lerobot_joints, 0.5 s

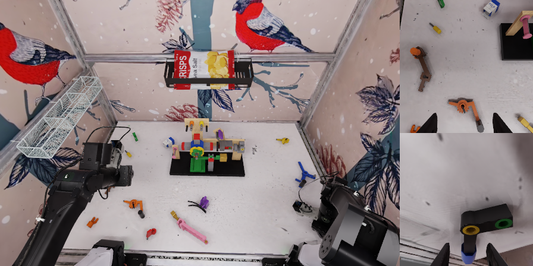R joints -35 77 37 -51 18 -81, 121 -449 23, -19 -23 -96, 73 -68 2, 38. L joints -3 53 58 -58 -2 -3, 244 295 210, 59 0 -80, 1 -100 0, 57. Camera -120 -6 802, 70 4 -72, 3 -100 -2
{"right_j1.pos": -34.5, "right_j2.pos": 76.9, "right_j3.pos": 37.2, "right_j4.pos": -51.1, "right_j5.pos": 17.7, "right_j6.pos": -81.3, "right_grip.pos": 41, "left_j1.pos": -2.9, "left_j2.pos": 52.6, "left_j3.pos": 57.8, "left_j4.pos": -58.2, "left_j5.pos": -2.0, "left_j6.pos": -3.5, "left_grip.pos": 62}

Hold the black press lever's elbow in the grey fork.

{"right_j1.pos": -35.0, "right_j2.pos": 78.3, "right_j3.pos": 36.7, "right_j4.pos": -49.3, "right_j5.pos": 17.9, "right_j6.pos": -81.7, "right_grip.pos": 40, "left_j1.pos": -2.9, "left_j2.pos": 53.4, "left_j3.pos": 58.4, "left_j4.pos": -57.5, "left_j5.pos": -2.2, "left_j6.pos": -3.3, "left_grip.pos": 63}
